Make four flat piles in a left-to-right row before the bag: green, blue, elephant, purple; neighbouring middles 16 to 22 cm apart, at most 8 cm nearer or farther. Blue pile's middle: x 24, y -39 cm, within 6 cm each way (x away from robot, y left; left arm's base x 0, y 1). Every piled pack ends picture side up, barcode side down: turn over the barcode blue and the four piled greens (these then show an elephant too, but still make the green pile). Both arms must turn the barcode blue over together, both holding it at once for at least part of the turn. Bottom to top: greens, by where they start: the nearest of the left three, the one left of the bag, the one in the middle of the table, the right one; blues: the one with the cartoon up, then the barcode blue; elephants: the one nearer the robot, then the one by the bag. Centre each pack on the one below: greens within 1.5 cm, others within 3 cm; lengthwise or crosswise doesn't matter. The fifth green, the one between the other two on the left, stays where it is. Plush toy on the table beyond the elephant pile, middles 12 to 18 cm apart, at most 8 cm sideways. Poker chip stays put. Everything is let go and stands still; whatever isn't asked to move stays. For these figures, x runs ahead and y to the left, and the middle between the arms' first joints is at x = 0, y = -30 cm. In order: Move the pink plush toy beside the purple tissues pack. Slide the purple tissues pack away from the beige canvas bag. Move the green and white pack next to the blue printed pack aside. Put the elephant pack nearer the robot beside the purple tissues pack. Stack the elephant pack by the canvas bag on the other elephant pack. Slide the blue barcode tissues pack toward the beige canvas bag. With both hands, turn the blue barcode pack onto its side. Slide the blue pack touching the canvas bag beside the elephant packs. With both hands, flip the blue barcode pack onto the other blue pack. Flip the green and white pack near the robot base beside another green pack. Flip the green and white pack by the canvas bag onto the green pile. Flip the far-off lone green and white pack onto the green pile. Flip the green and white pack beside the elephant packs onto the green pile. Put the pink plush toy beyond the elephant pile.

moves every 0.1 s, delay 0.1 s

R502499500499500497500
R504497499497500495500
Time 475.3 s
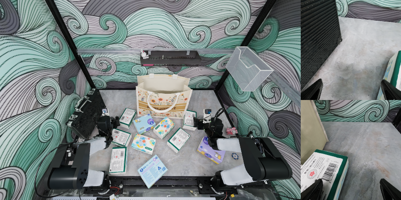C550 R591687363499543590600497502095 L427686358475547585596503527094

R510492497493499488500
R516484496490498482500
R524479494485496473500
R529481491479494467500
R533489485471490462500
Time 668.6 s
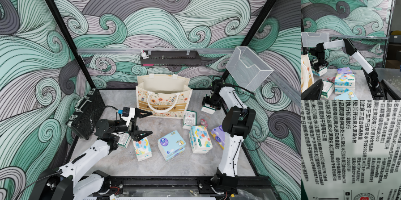C550 R612684385507599514592500460081 L503620311598479502502498400093

R491469471502496503490 L501495501
R487461463508495504490 L501495501
R480443455519493506490 L501496501
R476429456530491507490 L501496501
R469423455537488510490 L501498501
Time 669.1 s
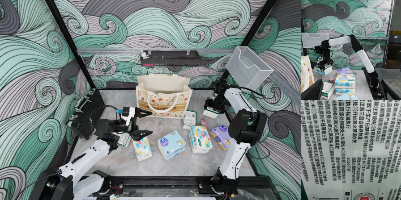C550 R607677365499599513593506464081 L503619311598478502502499400093

R464425456540485512490 L501499500
R455428455542481515490
R449431452543478517490
R441432450544473519490
R435431449546470520490
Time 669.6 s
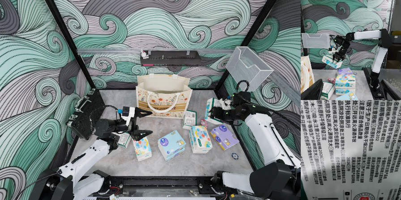C550 R592654340475582552593535490081 L503619311598478502502499400093

R428434453547466521490
R424437455547463522490
R421442460546461521490
R419444462546459521490
R419448467545459520490
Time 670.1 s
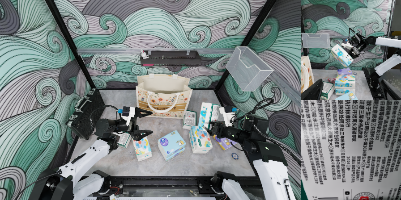C550 R566639322434539564574549546081 L503619311598478502502499400093

R424447470545461520490
R430451479543464519490
R435451483544468519490
R442453488543472519490
R445457488542474519490
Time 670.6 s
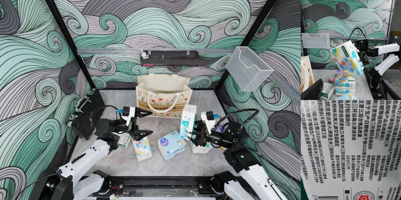C550 R537634315406506533533538587081 L503618311598478502502499400093

R452460489540477518490
R458461489539479518490
R467464488534484516490
R474459485532488516490
R480453484527493514490
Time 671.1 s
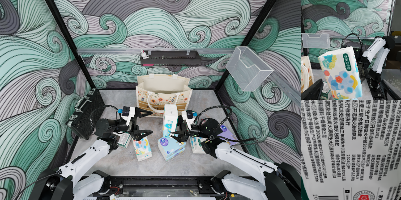C550 R518636317401491507505520598081 L503618311598478502502499400093

R484455486522496513490
R492463489517499510490
R496471494513501508490
R500475497510502507490
R500476498509502506490
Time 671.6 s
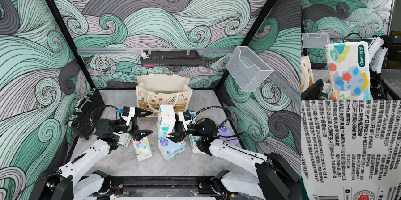C550 R513631314401485500499509600081 L503618311598478502502499400093

R500477498509502506490
R500477498509502506490
R501478497508502506490
R501478497508502506490
R501478497508502506490
R501478497508502506490
R501478497508502506490
R501478497508502506490
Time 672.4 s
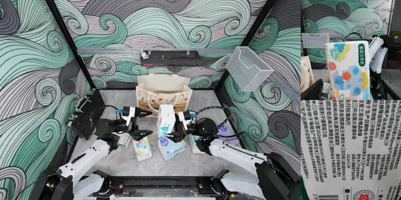C550 R513630314401484500499507600081 L503618311598478502502499400093

R501480497507502506490
R501484497506501504490
R502489497504501503490
R502492498502501502490
R502493498
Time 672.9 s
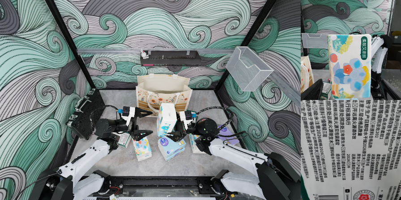C550 R513626314402481501501502600081 L503618311598478502502499400093

R502494497
R501495497
R501495497
R501496497
R502496498
R502496498
R502496498
R502496498
R502496498
R501496498
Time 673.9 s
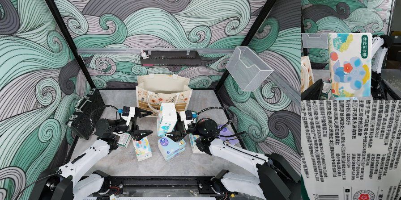C550 R513625314402480501501502600081 L503618311598478502502499400093

R501498498
hold
hold
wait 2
L507496500
L514492500
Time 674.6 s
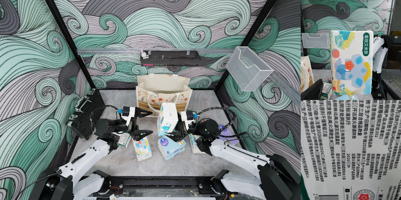C550 R513625313402479501501501600081 L504618311598478502502499400093

L521488501
L523488504
L522494506
L520499508498497501500
L520502508498497501500
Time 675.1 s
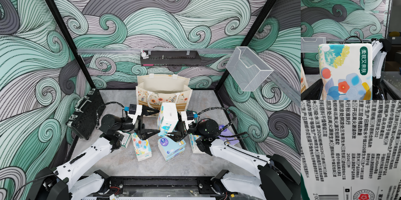C550 R513624314402478503503501600081 L512612310597477500500501400093

R499504498 L523503507498498501500
R498506497499496498490 L524504504497500502500
R496509494499494496490 L524507501497501503500
R494513491498492495490 L520510498496503504500
R494513495497494495490 L514511497497503504500
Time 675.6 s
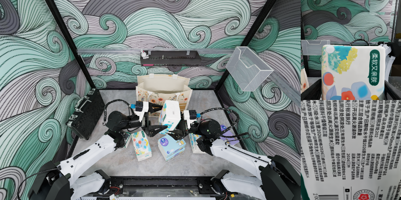C550 R514622313403476503503498600081 L520611312597476502502499400093

R496510499497497496490 L504505501
R497510501497498497490 L501502502
R497509501497498497490
R497508501497498497490
R497508501497499498490
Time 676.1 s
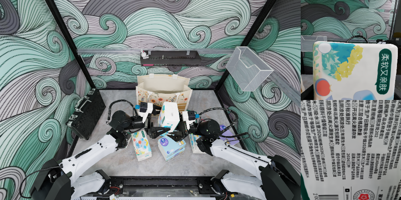C550 R514623313403477502502498600081 L521612312597478502501498400093

R497508501497499498490
R498507501498499498490
R498507502498499498490
R498507501498499498490
R498507501498499498490
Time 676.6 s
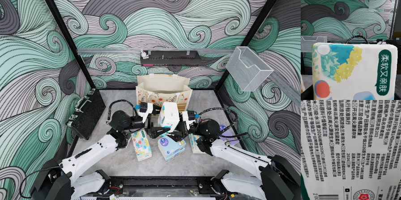C550 R514623313403477502502499600081 L521612312597478502502499400093

R498508501498499498490
R498507501498499498490
R498507501498499498490
R498507501498499498490
R498507501498498498490
R498507501498498498490
R498507501498499498490
R498506501
R498506501
R498506501
R498506501
R498506500
R498506501
R498506501
R498505500
R498505501 L500499499501500500460
R499505501 L500499499501500500460
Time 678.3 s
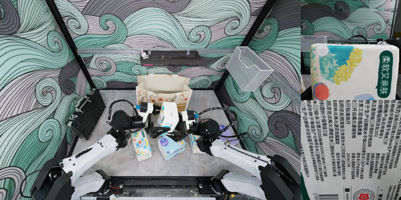C550 R514623313403478502503500600081 L521612312598478501501499400086

R499505499 L500499501500499500460
R499505499 L500499501500499500460
R499505499 L500499501500499500460
R499505499499498498490
R499505499499498498490
R499505499
R499505499
R499505500
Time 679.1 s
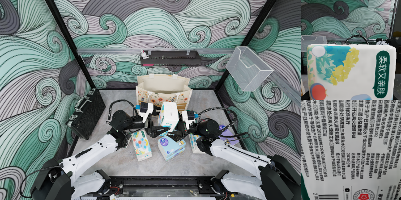C550 R514623313402478502503500600081 L521612312598478501501499400085

R499505500499499499514
R499504500499499499514
R499504500499499499513
R499503500
R499502500 L500497498
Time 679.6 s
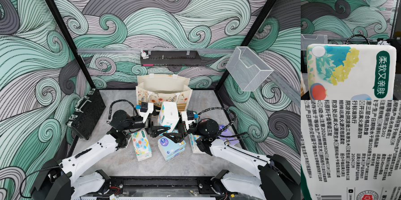C550 R513624313402479502502500600094 L521613312598479503502497400085

R499502500 L499497498
R500502500 L499498498
R500502500 L499498498
R509504500 L492499498
R517506500 L485501498
R527507499498500499500 L477503497
R533506497 L470505497
R535494491495502500500 L474509495499499501490
R533484486491504500500 L480511492496498503490
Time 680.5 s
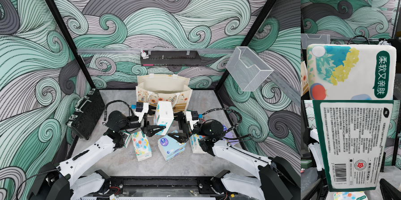C550 R522627314402480503503502600094 L514614314598479507506497400085

R537479483483509498500 L484519490492495508490
R540481485474514496500 L484528494488491513490
R545493492462520493500 L482540500484486521490
R547503501453524491500 L482551504481483527490
R550513513446530488500 L480560506480482536490
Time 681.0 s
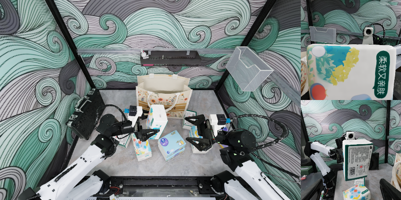C550 R540611303404482521519513597094 L508619311598494521520489403085

R553525520439535485500 L477562506481483542490
R555542525436539481500 L474563502482487549490
R559553524435543477500 L471568497482491554490
R558571532435545471500 L471569492483498556490
R556590540434546466500 L470570490482503557490
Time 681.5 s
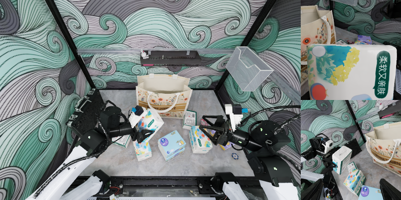C550 R556613313421518558558552563094 L500635315579549536546491412084

R550610548438543461500 L468563488484507554490
R543617550446537459500 L468554487485510549490
R538607553457532459500 L472542485488512539490
R536589558468529460500 L476538487489512532490
R528574561478523464500 L483539488491509521490
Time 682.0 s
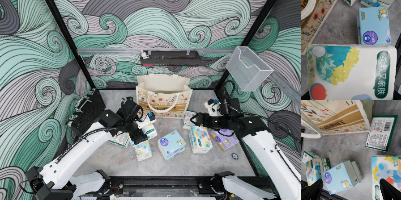C550 R567657335471587539594534495094 L490655314538591518540501408084

R522563560485519468500 L489538490494507513490
R517554553491514475500 L495530491496504506490
R513551547495511480500 L499524493496503502490
R512539532499508487500 L503513496497501499490
R510528524502506491500 L504508497498501498490
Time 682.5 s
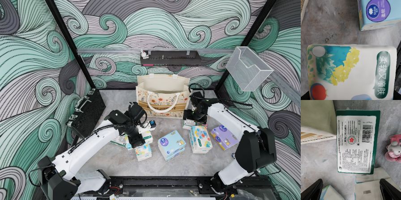C550 R570684353503598521598501479094 L486664312526596513535503406084

R508513516504504495500 L504506496497501498490
R507506510503503496500 L503507495496501498490
R507505504501503496500 L503507494496500498490
R507506500499503496500 L503507494496500498490
R507506499499502497500 L503507494496500498490
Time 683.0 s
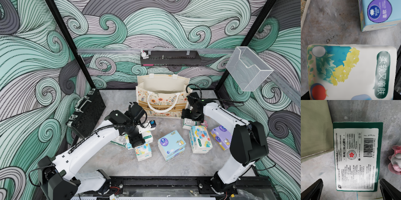C550 R570685357505597525597501477094 L487664313526596514535504406084

R507506499499502497500 L503507494496500498490
R506506498499502497500 L503507494496500498490
R507506497498502497500 L503507493496500498490
R507506497498502497500 L503505494496500498490
R507506497498502497500 L504502495497500497490
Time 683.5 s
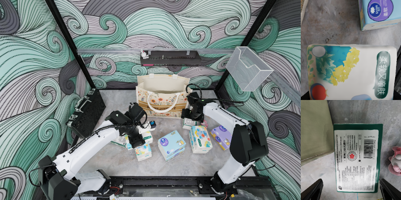C550 R570685358505596526597501477094 L486666312525596513535503406084

R507506497498502497500 L505501496497500497490
R507506497498502497500 L504501496497500497490
R507506497498502497500 L504501496497500497490
R507506496498502497500 L504501496497500497490
R506506496498502497500 L503501496497500498490
R504504497498501498500 L503501496497500498490
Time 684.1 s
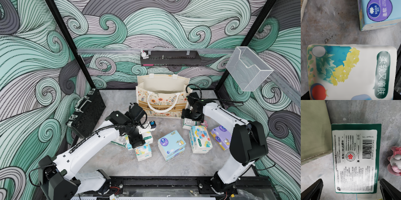C550 R571686357507596525597499476094 L487666312526596513535503406084

R503503498 L503501496497500498490
R503502498 L503501496497500498490
R502502498 L503501496497500498490
R502501498 L503501496498500498490
R503501498 L502501497
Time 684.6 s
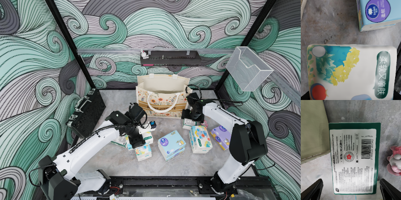C550 R571687357508597525597498476094 L487666312527596511534502406084

R503501498 L501502498
R503501498
R502501498
R502501498
R502501498
R502501498
R502501498
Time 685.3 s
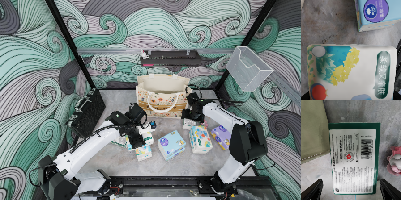C550 R571687357508597525597498476094 L487666311528596511534500406084

R502501498
hold
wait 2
R501501500 L500501500
R502503500 L501502500
R504505500 L503504501
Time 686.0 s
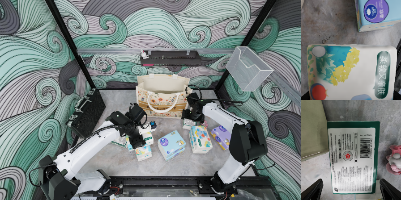C550 R572687357508597524597498476094 L488667311528596510535500406084

R505508500500499500500 L504506502
R505508501 L504508503
R505507503501497500500 L503512503
R503508505502497500500 L502513503
R501510506502497501500 L501513502
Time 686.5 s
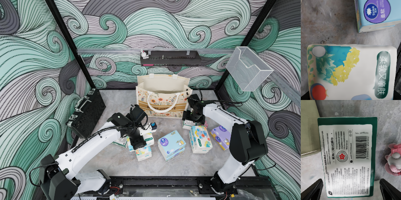C550 R574690356509597523597497476094 L488670311528595510534500406084

R500517508501497501500 L501510503
R500522510 L501506503
R501526510 L502503503500500500514
R500525510 L501502502500500501510
R499515509502498501500 L500503502499500501509
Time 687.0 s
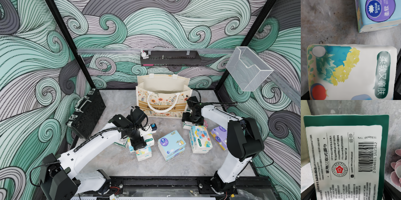C550 R575698358509597522597496477094 L489672311529595511534501406092

R499508508503498501500 L500503501
R498502506503498501460 L499503501
R498500505503498501460 L499503501
R498500504502498501460 L499503501
R498500503502498501460 L499503501
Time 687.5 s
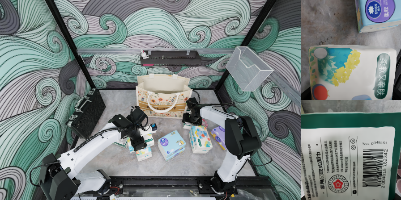C550 R575700359509597523597496476081 L489672311529595511534501406092

R498499503502498501460 L499503501
R498499503 L497493500
R498499503 L494483499
R498499503 L489463497
R498499503 L485450495
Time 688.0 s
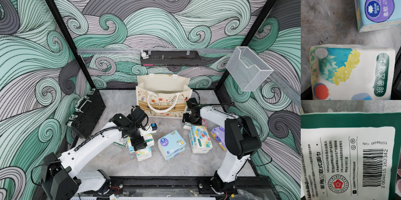C550 R575701359509597523597496476081 L489668311528595510534500406092

R499491503 L484453494501500500500
R500483502 L484464490500500500500
R501462500 L488478489500497496500
R503442499 L493483492502494491500
R504422499503499502490 L499480496505489481500
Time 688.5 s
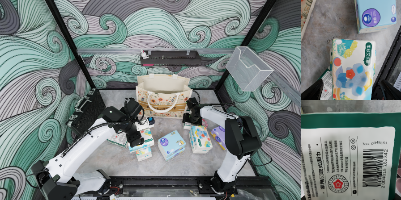C550 R576698357510598520597494477081 L486655311532594513537500407092

R503411500505499502490 L504478498507485474500
R503420496504498502490 L509473502509482466500
R502436490501498502490 L515467506510482459500
R499450481503497505490 L519460509511484452500
R495455476507496508490 L521453511512486448500
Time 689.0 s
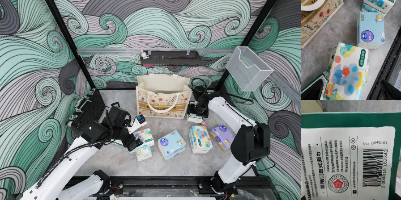C550 R577673358509597524597497477081 L486648309560573532555491417092

R487445468516494514490 L523446511512492445500
R481436463522492519490 L524440511513496443500
R472427459530488525490 L522435509515503444500
R464422460535484530490 L520432506517509447500
R455420460540479535490 L517428503519513452500
